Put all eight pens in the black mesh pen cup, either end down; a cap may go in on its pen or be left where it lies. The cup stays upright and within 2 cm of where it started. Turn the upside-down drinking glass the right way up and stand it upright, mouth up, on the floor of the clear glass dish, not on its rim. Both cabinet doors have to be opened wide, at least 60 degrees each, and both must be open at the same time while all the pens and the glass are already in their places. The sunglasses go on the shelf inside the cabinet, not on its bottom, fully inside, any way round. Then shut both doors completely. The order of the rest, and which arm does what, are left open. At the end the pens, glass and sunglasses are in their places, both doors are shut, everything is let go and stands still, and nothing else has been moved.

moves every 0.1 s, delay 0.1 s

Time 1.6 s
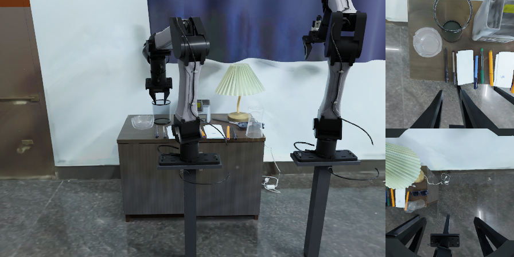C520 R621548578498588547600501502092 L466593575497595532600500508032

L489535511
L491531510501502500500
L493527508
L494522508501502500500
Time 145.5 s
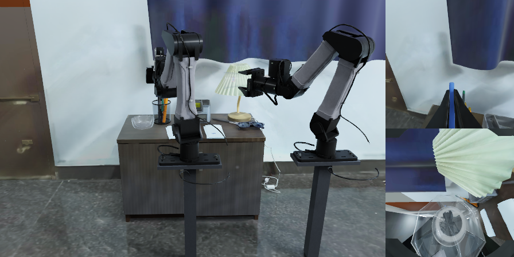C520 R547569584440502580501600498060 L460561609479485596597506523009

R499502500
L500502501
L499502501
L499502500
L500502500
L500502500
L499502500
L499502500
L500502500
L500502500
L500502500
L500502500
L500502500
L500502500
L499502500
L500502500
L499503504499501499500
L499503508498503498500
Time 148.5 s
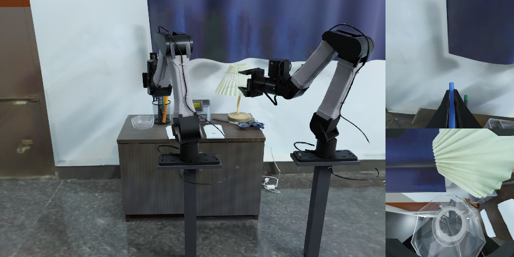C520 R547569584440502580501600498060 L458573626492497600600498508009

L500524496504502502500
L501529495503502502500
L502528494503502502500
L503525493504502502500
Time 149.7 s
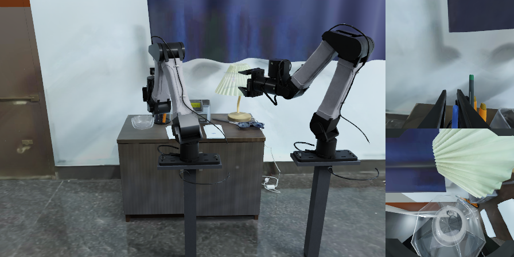C520 R547569584440502580501600498060 L457587626493493599600499507021

L504495488499502500500
L506485485498502501500
L511481488491504501500
L515477492487506501500
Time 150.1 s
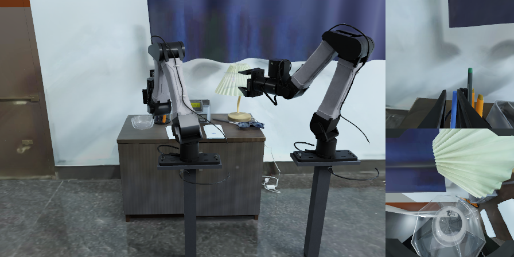C520 R547569584440502580501600498060 L457588623493497600600498507021

L514484496488505501500
L514500498484506500506
L513511500482505500506
L514506500483506501500
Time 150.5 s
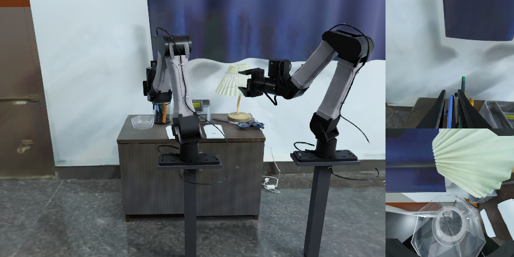C520 R547569584440502580501600498060 L459583622496507600600498504025

L515493501487506502500
L517489502488507502500
L517490502487507502500
L515492501490506502500
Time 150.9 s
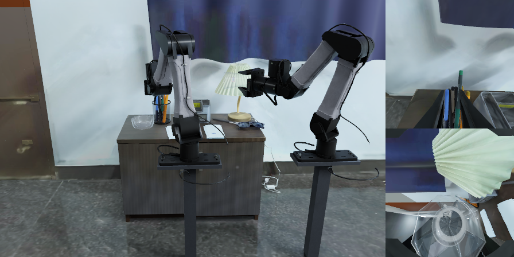C520 R547570584440502580501600498060 L461585622499521598600497502027

L512493499494505502500
L510493498497504502500
L508489499500504503500
L508485501502504503500
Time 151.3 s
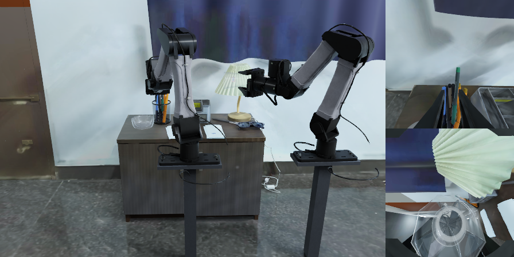C520 R547570584440502580501600498060 L463587622501530595600496500027

L508483501503504504500
L507483502503503503500
L505486502503502502500
L502493501
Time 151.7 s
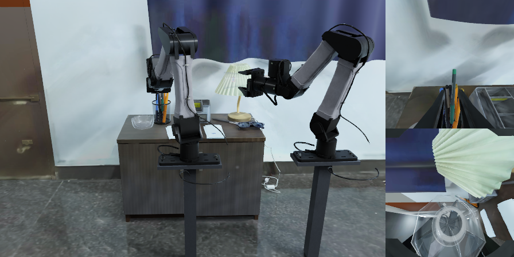C520 R547570584440502580501600498060 L464584622503529596600498498027

hold
hold
L499502500
L499502500
L499502500
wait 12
L500502503
L500503506499500500500
L501505512
L501507518498500500500
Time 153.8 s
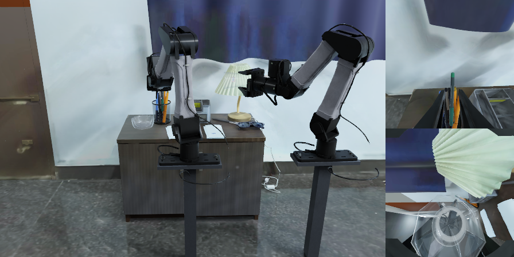C520 R547570584440502580501600498060 L465582622503527596600499497027

L502510522497500500500
L501511522496499500500
L500511518496498500500
L500512514495498500500
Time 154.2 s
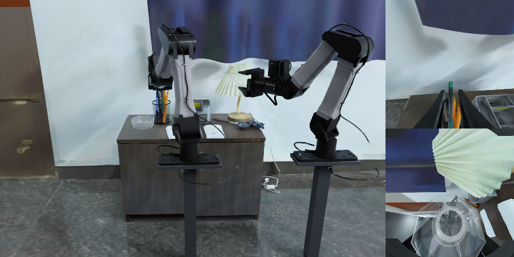C520 R547570584440502580501600498060 L466583629505527596600499495027

L499512508495498500495
L498512505496498500495
L498511503496498500495
L498511503496498499495
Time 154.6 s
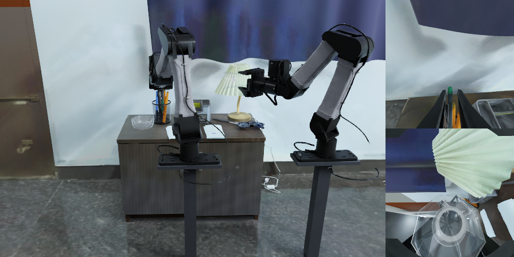C520 R547570584440502580501600498060 L466583631505528596600500495022

L498510502496498499495
L499509502497498500495
L499509502497499500495
L500506501498499500495
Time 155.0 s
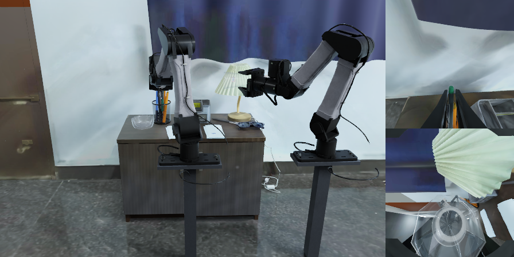C520 R547570584440502580501600498060 L466585631504530595600499496015

L499502500499499500495
L500499499500500500495
L501495495503500500500
L502492492505501500500
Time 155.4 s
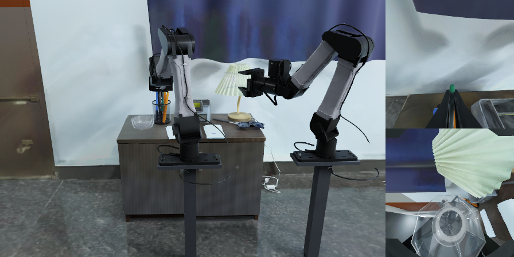C520 R547570584440502580501600498060 L466586631503531595600499497009

L503489487507500500500
L504486483510500500500
L505484480511501499500
L505482479512501499500
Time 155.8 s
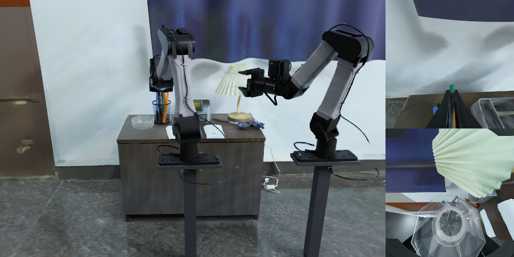C520 R547570584440502580501600498060 L466585630503527596600500497009

L509483481513501499500
L512484482514502499500
L513485482515502499500
L512487482515502499500
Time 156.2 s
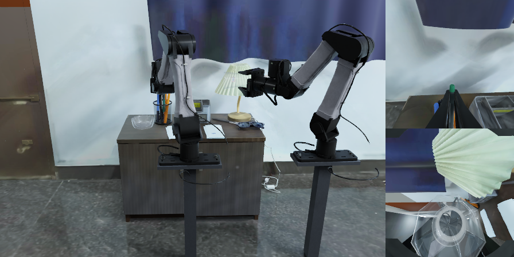C520 R547570584440502580501600498060 L468584626502518598600501498009

L512491484515502499500
L512496486515502499500
L510503488514502498500
L509509489513502498500
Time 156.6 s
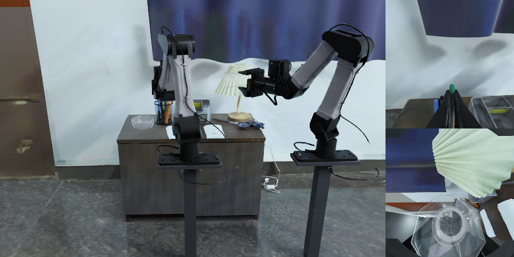C520 R547570584440502580501600498060 L470582623502505600600502498009

L508514489509502497500
L508518490504502497500
L507511491503502497500
L506499492505501499500
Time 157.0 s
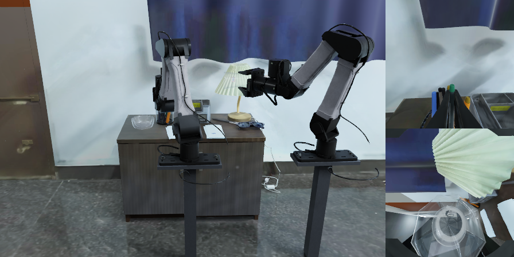C520 R547570584440502580501600498060 L470589622503500600600500497009

L505499492506501500500
L505503492504501500500
L505504492503501499500
L505502492503501499500
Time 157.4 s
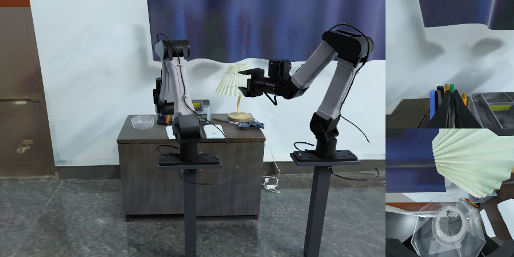C520 R547570584440502580501600498060 L471590622503498600600500497009

L505501492503501500500
L504502492
L504501492
L504499492
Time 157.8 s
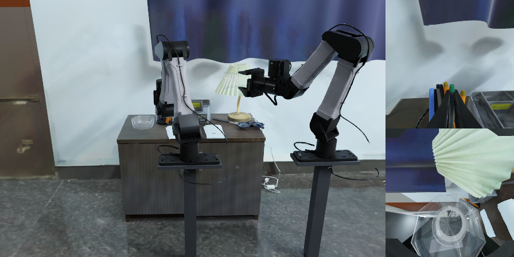C520 R547570584440502580501600498060 L471591622503497600600500497009

L504499492
L504499492
L504499492
L503499494
